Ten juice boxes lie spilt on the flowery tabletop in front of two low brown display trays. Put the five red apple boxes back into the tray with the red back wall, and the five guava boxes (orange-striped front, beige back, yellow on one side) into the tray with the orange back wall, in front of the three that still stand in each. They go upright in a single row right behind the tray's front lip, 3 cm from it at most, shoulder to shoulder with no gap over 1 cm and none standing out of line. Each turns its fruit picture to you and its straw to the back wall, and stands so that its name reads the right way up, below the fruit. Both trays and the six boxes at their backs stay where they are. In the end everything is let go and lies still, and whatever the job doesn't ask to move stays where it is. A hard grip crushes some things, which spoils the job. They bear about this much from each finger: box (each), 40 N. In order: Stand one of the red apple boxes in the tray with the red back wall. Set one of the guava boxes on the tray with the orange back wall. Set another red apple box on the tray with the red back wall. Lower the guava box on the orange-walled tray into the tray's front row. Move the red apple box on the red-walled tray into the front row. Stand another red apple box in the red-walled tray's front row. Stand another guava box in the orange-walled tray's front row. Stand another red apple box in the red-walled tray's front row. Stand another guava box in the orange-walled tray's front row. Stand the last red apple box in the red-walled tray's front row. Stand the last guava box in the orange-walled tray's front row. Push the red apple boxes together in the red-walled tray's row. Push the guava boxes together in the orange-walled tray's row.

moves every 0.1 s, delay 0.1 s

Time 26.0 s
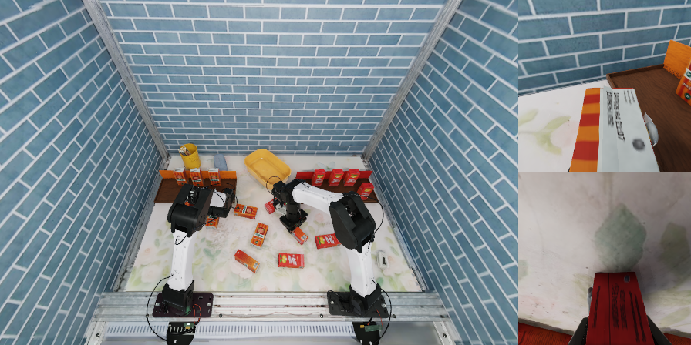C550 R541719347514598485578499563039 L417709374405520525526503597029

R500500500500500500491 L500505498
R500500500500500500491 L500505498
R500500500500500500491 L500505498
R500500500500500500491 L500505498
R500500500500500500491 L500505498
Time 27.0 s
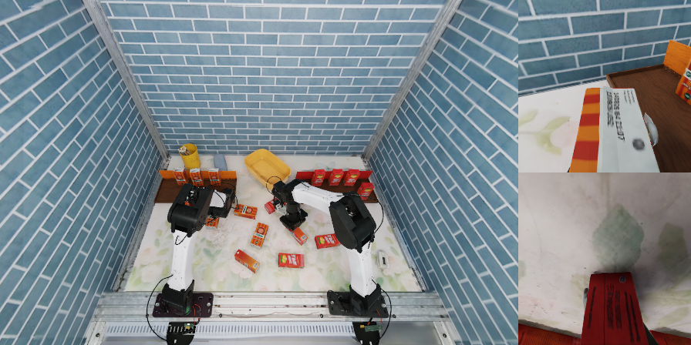C550 R541719347514598485578498563027 L417709374405520525526503597029

R500500500 L500505498
R499500500 L500505498
L500505498
L500505497
L500505498
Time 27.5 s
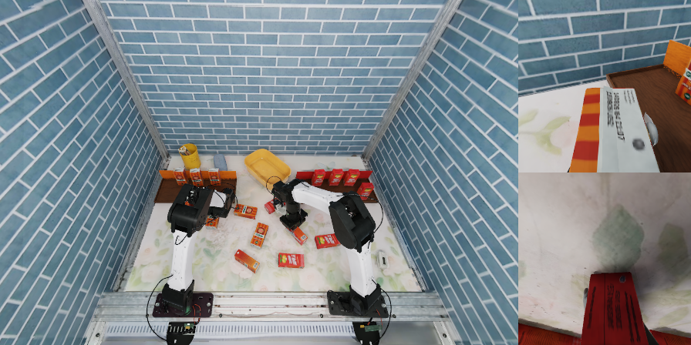C550 R541719347514598485578498563027 L417709374405520525526503597029

L500505498
L500505498499500498540
L500505498499500498540
L500502498499500499538
L500497500498500501516
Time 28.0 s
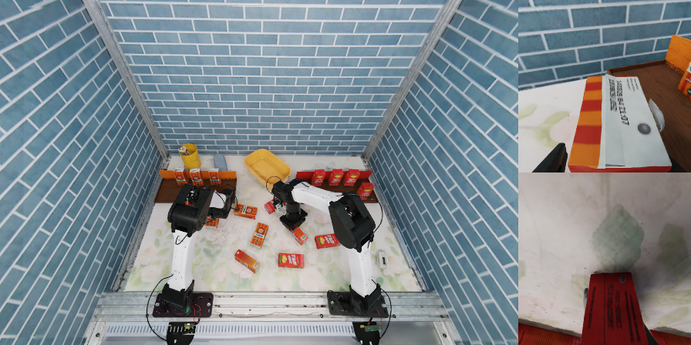C550 R541719347515598484578498563027 L417711374406522525526501597071

L500497500498500501508
L500497500
L500497500
L500497500
R501498497 L500496498496500499500
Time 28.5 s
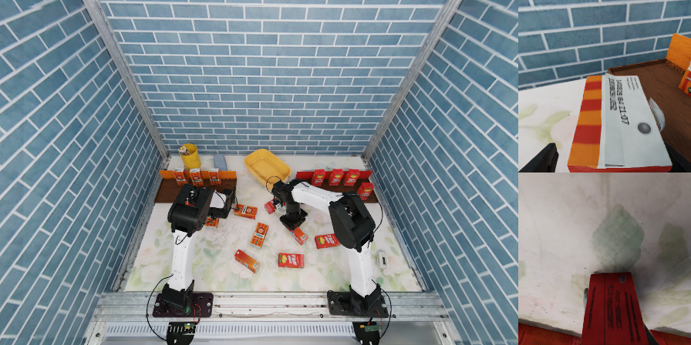C550 R541719347515598484578498563027 L417711374406523524526503597083

R503495495498500499500 L499495496493499497500
R506487491497501498500 L500493497491498492500
R509479487495501496500 L501490497489497486500
R507462497501507496500 L501486498488496479500
R503447508508512497500 L502480499489496473500
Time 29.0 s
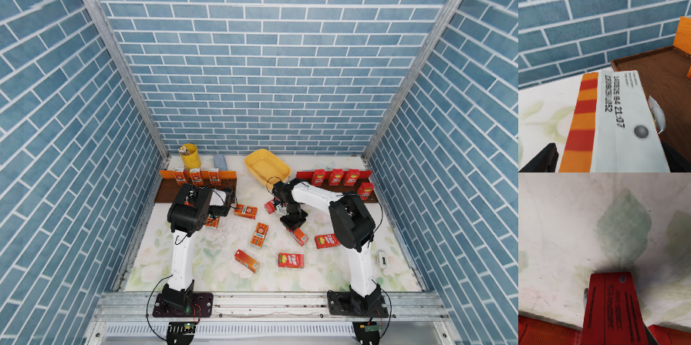C550 R541717345515597481578500562028 L417712373407532519524512596083

R517441523524520490500 L504476502492496467500
R535438532537525483500 L505476503493497463500
R551445532545531477500 L508478505496498460500
R558455532549534476500 L510480506499499458500
R558469530550536478500 L510487505501501465500
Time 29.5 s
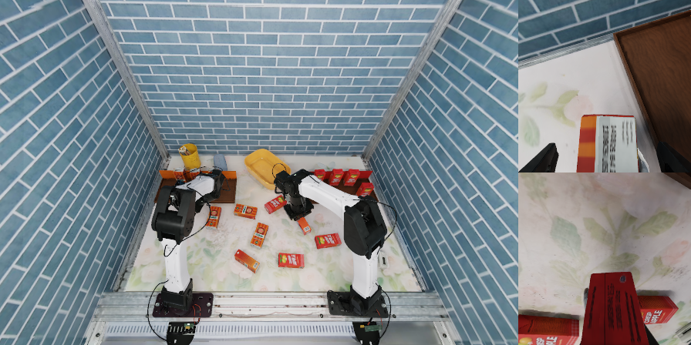C550 R547701353525597504589475537028 L417706374428568508522512597083

R555475532553536480500 L510493504502502473500
R550474534557536484500 L510497503502502482500
R548471536560535487500 L508498504503502488500
R547468537563533490500 L505494505505501493500
R547467537566532491500 L501492506506501496500
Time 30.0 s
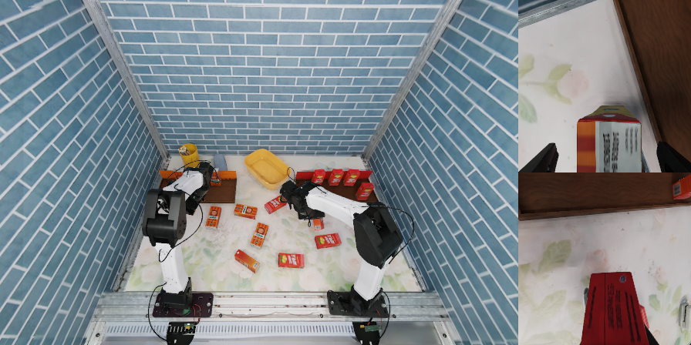C550 R565701358554578531584449482028 L420708373450586504525510596083

R547468535567531492500 L499490506506500498500
R545468534568529492500 L498489506506500500500
R544474531565527492500 L497489506507499500500
R543480527561525491500 L497489507507499500500
R538493518548520490500 L497490506506500500500
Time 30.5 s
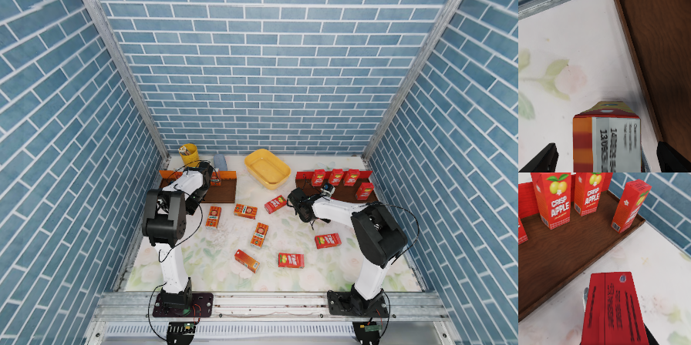C550 R582702367574547548564470429028 L421708373452588505526509596083

R533501510538516490500 L498492505505500500500
R521499505528510491500 L499496503
R512495504522507492500
R507496502515504495500
R506498500510503496500
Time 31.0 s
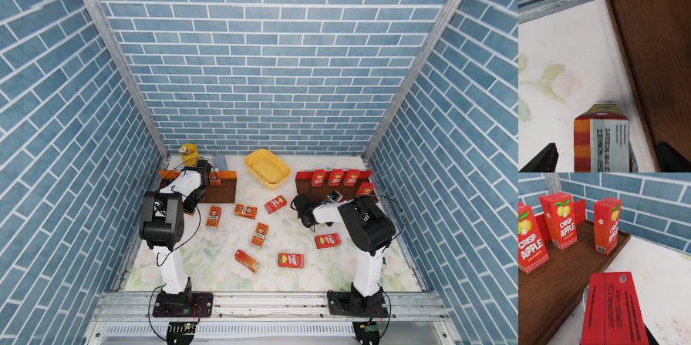C550 R591708370584526547551488415028 L420705375453588509525504597083

R505497498508503497500
R505498498506502498500
R505498498504502498500 L499501499499500501495
R504498498504502498500 L499501499499500501495
R504498498503502499500 L499501499499500501491
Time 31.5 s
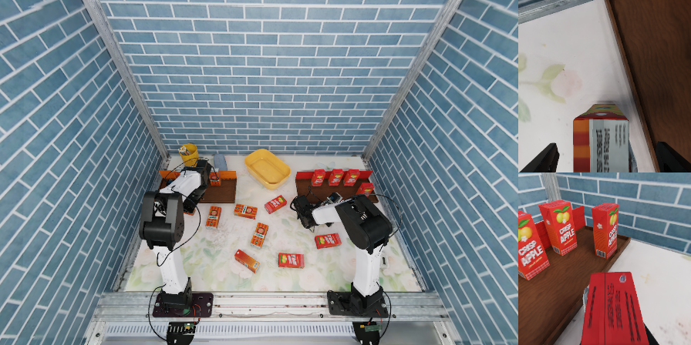C550 R592708370585522547550492414028 L420705375453588509526504597080

R504498498503502499500 L499501499499500501491
R504498498503501499500 L499501499499500501491
R504498498502501499500 L499501499499500501491
R503498498 L499501499499500501491
R503498498 L499501500499500501491
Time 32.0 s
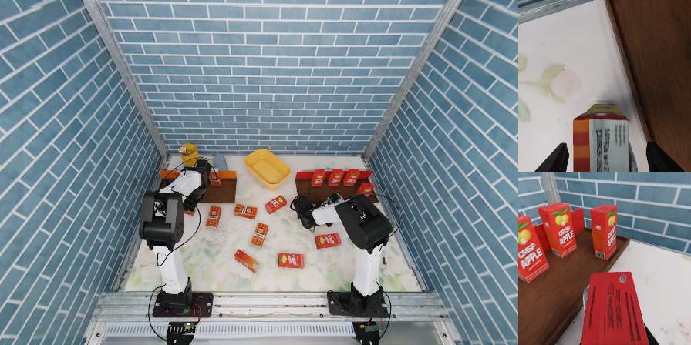C550 R592708370586521547550493413028 L420705375453588509526504597065

R502498498 L500501500499500501491
R501498498 L500501500499500500491
R501498499 L500501500499500500491
R501498499 L500501500499500500491
R500498499 L500501500500500500491
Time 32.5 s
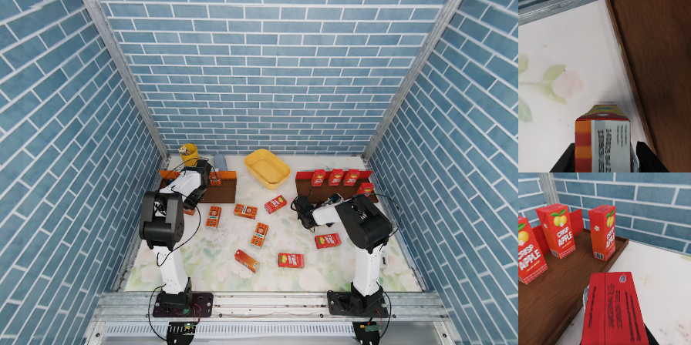C550 R592708370586521547549494413028 L420705375452587509525504597047

R500498499 L500501501500500500491
R500498500 L500501501500500500491
R500498500 L500501501500500500491
R500498500 L500500501500500500491
R500498499 L500499502501500500491
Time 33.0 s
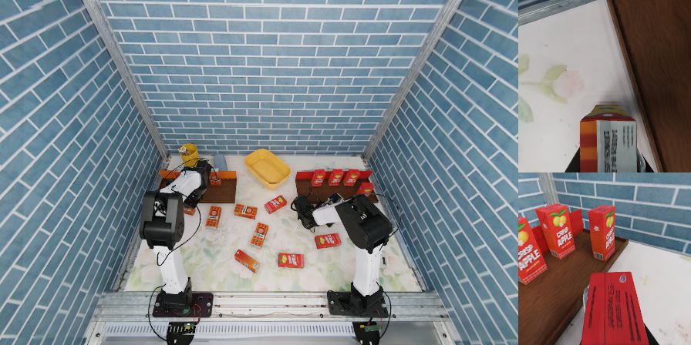C550 R593708370586520547549494413028 L420705374452587508525505597031

L501499502501500500491
L501499502501500500491
L501499502501500500495
R500498501 L501499502501500500495
R499498501 L501499502501500500495
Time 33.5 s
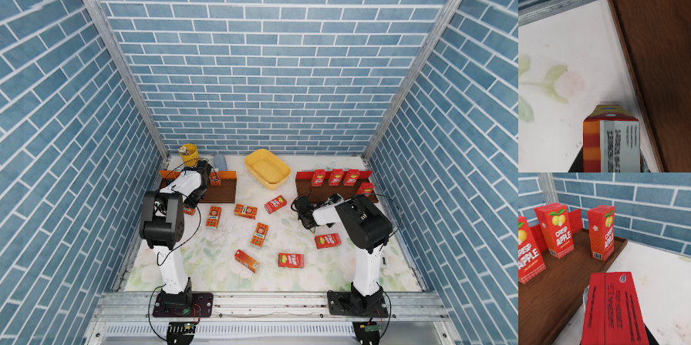C550 R593708369586520547549492413028 L420706374452587508525505597028

R499498501 L501499502501500500506
R499498501 L501499502
R499498502 L500499502
R499498502
R499499502
R499499502
R499499502
R499499502
R499499502
R499499502
R499499502
hold
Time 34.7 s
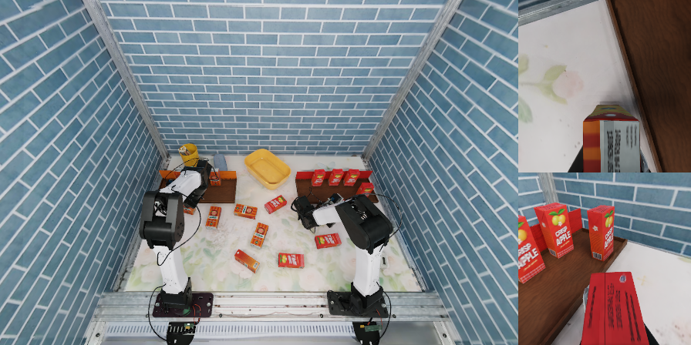C550 R593708369586520547549492413028 L420705375452587508525505597028

hold
hold
R500499500501500500540
R500499500501500500540
R500499500501500500540
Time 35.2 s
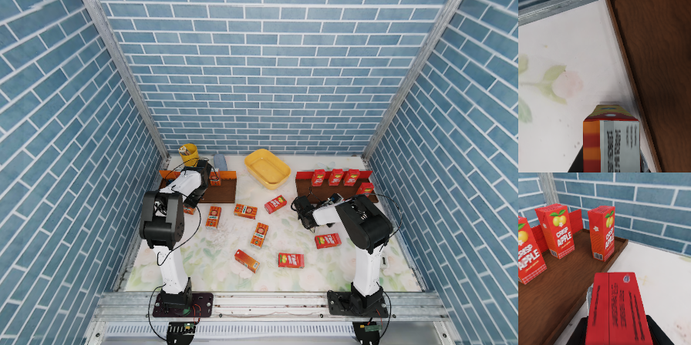C550 R593708370586520547549493413055 L420705375452587509525505597028

R500500499500500499518
R500500499499500499509
hold
hold
hold
R503501494493501499500 L500499498499500500500
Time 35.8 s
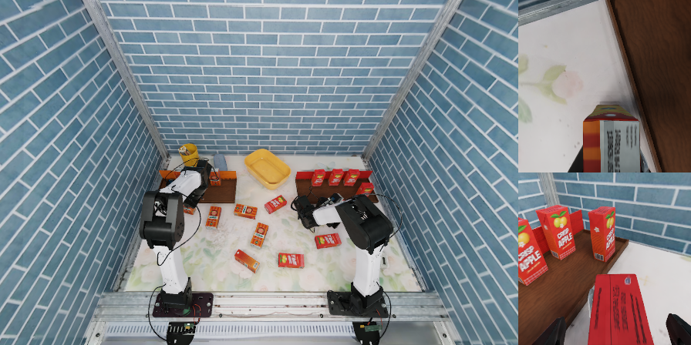C550 R593708370586520547549494413083 L420705375452587509525505597028

R505501489488501499500 L500498495498500500500
R505499488482501507500 L500492494497500500500
R504498488478502516500 L500487492496500500500
R502495491475504529500 L492479493496498500500
R498495491472505539500 L484475493496495500500
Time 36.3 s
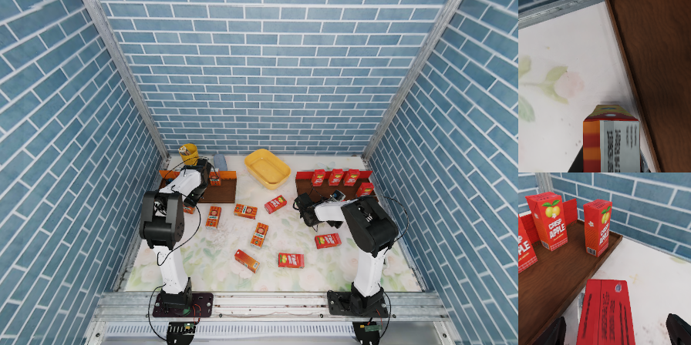C550 R594705368585532542549484414083 L420703375452587508525505597028

R493498496475505548500 L467472494497490500500
R487502500478504553500 L453473494497486500500
R485514497482502543500 L445482497497484500500
R483523493484500532500 L444490501496484499500
R483526488487498519500 L457501508496487499500
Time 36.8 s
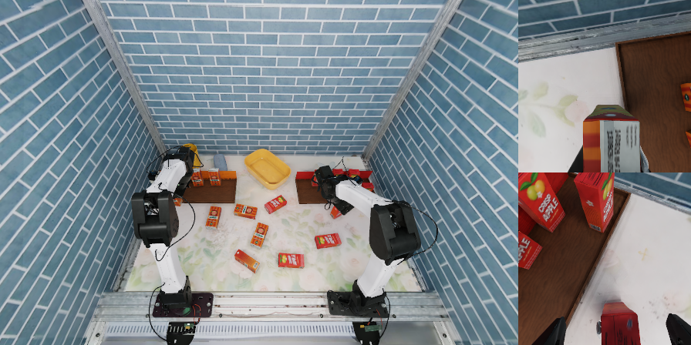C550 R595700372558577527546496412083 L404692378451587503510502599028

R485521491491497512500 L468508513497491499500
R489515495494498507500 L486511511497495499500
R492512497495498505500 L495512507497498499500
R494511497496499503495 L500507502
R495510498496499503495 L501502498
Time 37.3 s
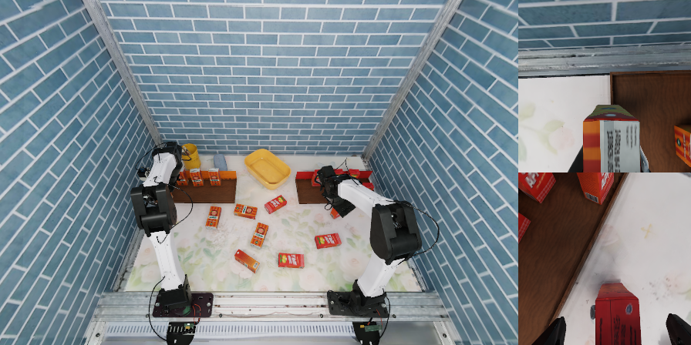C550 R591703370549584523548495413083 L393695385451587498500503600028

R496510498496499502491 L502500497
R496509498497499502491 L502500496
R497507499498499501491 L501500496
R498503500499499501491 L501500496
R500501500500500500491 L501500496
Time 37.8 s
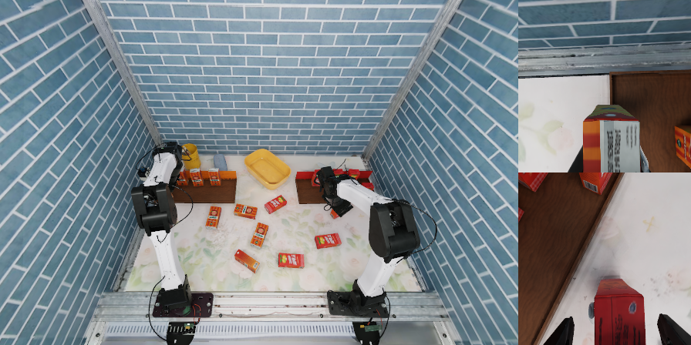C550 R590706369547586520549494413068 L393695385451587497500504600028

R500501500500500500491 L501501498
R500500500500500500491
R500500500500500500491
R500500500500500500491
R500500500500500500491
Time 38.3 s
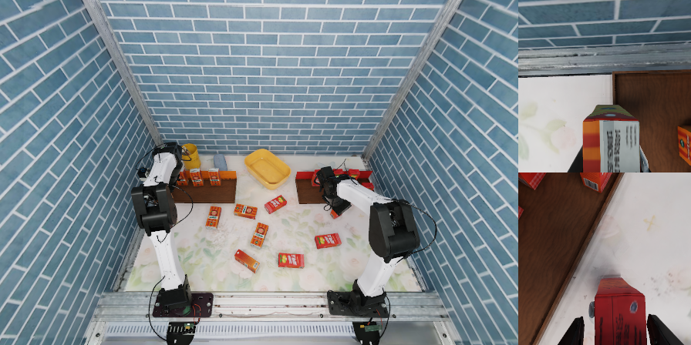C550 R590706369546586520549494413052 L393695384451587496500504600029

R500500500500500500491
R500500500500500500491
R500500500500500500491
R500500500500500500491
R500500500500500500491
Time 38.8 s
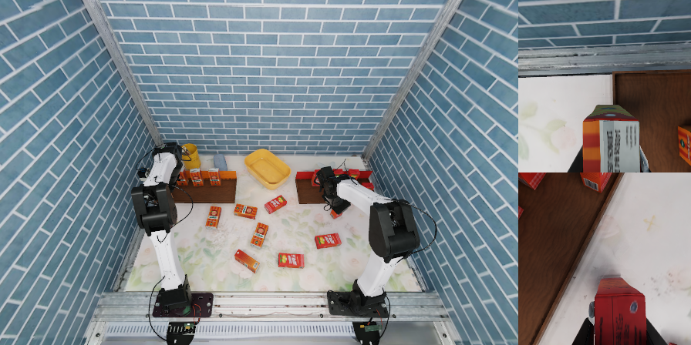C550 R590706369546586520549494413035 L393695384451587496500505600029

R500500500500500500491
R500500500500500500491
R500500501500500500491
R500500501500500500491
R500500501500500500495
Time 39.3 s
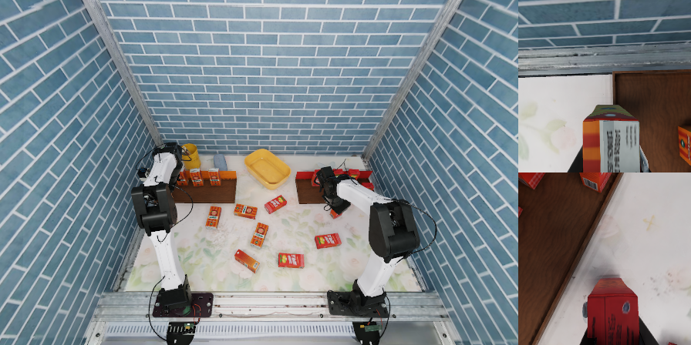C550 R590706369546586520549494413028 L393695384451587496500505600029

R500500501500500500495
R500500501500500500495
R500500501500500500506
hold
hold
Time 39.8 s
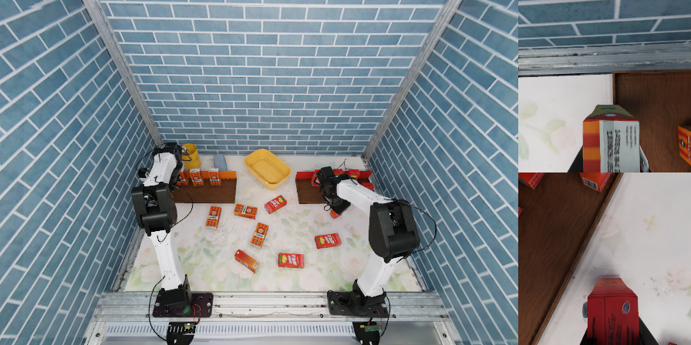C550 R590706369546586520549493413028 L393696384451587496500505600029

R501499498499500499500 L501501499499499500500
R502497495498500499500 L501503499498499500500
R503491490496502499500 L501505505
R504484484495504499500 L501506511497499499500
R515473488496514499500 L500507524501499500500
R526464494498524499500 L500507533503499500500
R544464511502534499500 L501511523
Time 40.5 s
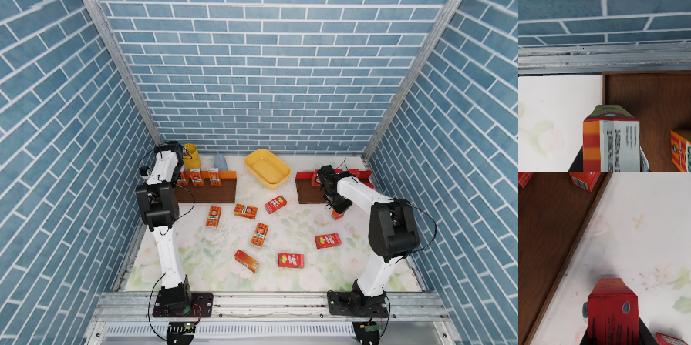C550 R591702367547587514545490411028 L393698390452587495498505600028

R557472520503540498500 L503514510
R551490524501533497500 L504514497498500500500
R538503526500525497500 L503512496
R519507517498514497500 L502507499499500500500
R508504511499507497500 L502502501
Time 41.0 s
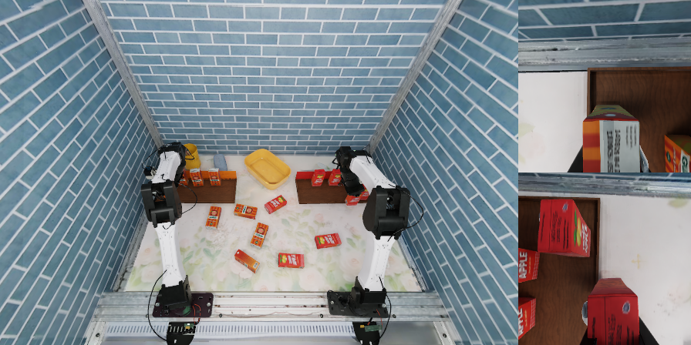C550 R608698381548587499507494400028 L393704393452588494498506600029

R505497501499504497500
R504492497500503497500
R504490496500502497500
R504491495500502497500
R504492496500502497500
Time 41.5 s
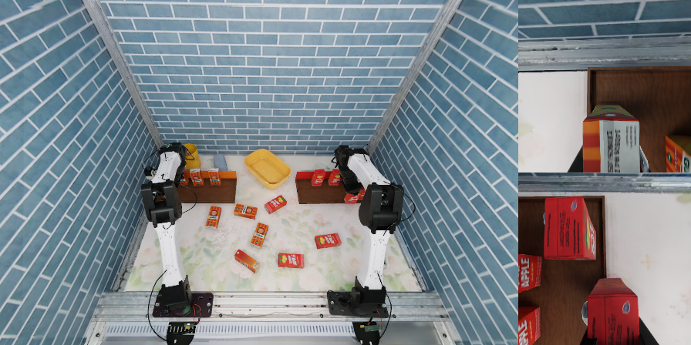C550 R609700384548587496504493400028 L393704393452588494498506600029

R503492496500502497500
R503492497501501497500
R503493498501501497500
R503494498
R502495498
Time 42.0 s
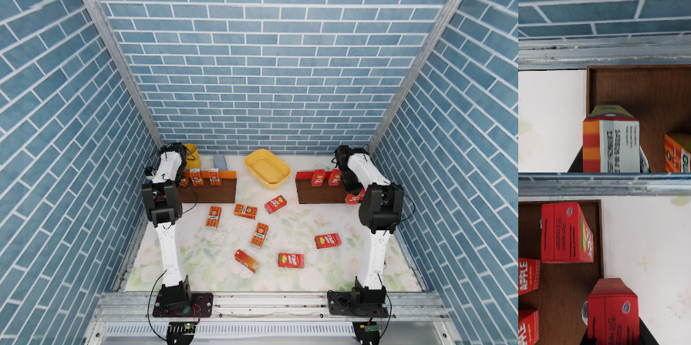C550 R610699383550587495502493400028 L394704393452588494498505600029

R501496499
R501496499
R500496499
R500497499
R499497499
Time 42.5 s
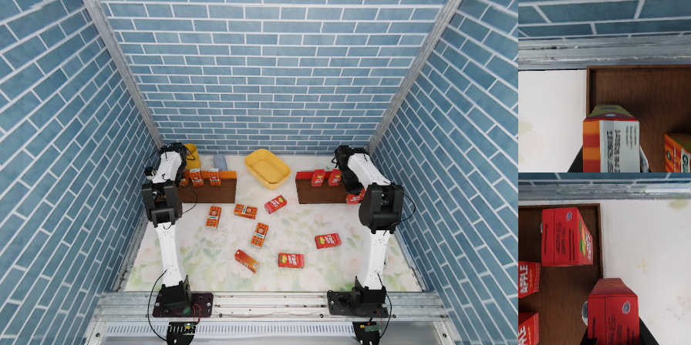C550 R610699383551586495502493400028 L394704393452588494498505600029

R500498500
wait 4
R499501502499499500500
R499501503499498500500
R499502509
R498503515499497500500
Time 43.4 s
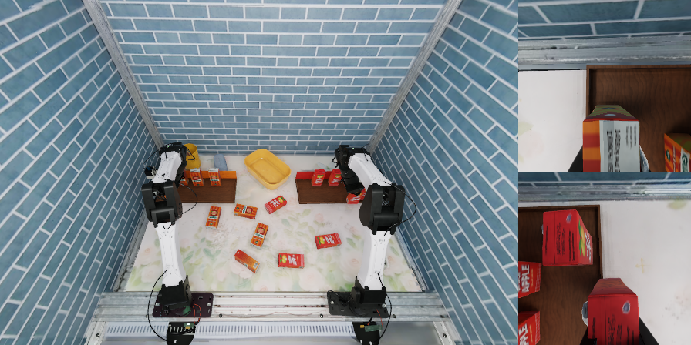C550 R610698383551586496502494400028 L394704394452588494498505600029

R498507528501498500500
R498518535501498500500
R498529525498498500500
R498533511495498500500
R498528501494498500500
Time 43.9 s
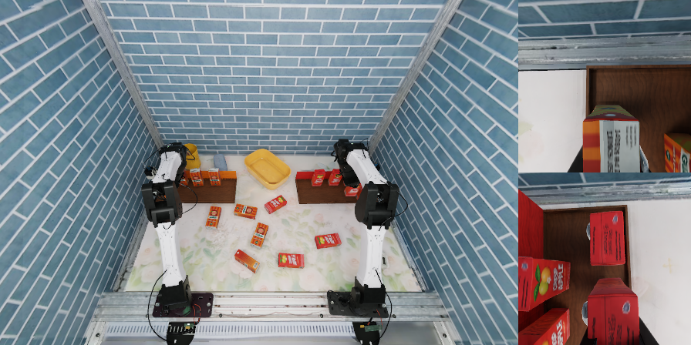C550 R610698392551586501503499400028 L394704394452588494498505600029

R498524501495498500500
R498523500496498500500
R498522501496499500500
R498520501496499500500
R498516503497499500500
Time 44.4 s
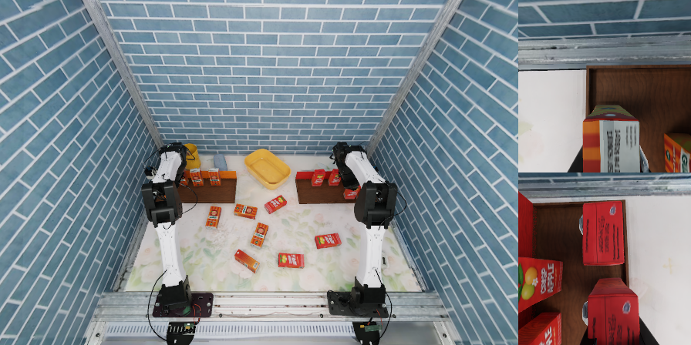C550 R610701392551586499503497400028 L394704394452588494498505600029

R498515503
R498516503497499500500
R498515503
R498513503
R498507503
R499501503
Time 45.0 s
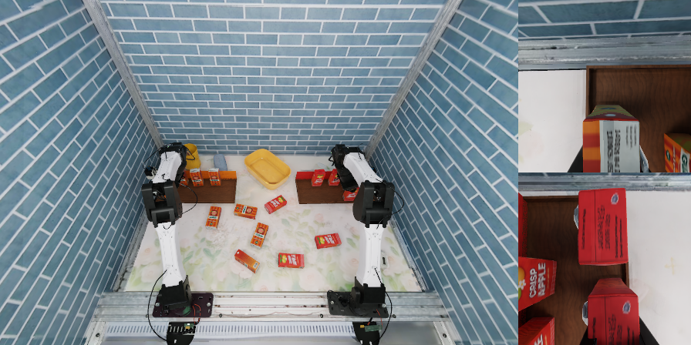C550 R610705392551586496503494400028 L394704394452588494498505600029

R499501502
R499501502
R499501502
hold
hold
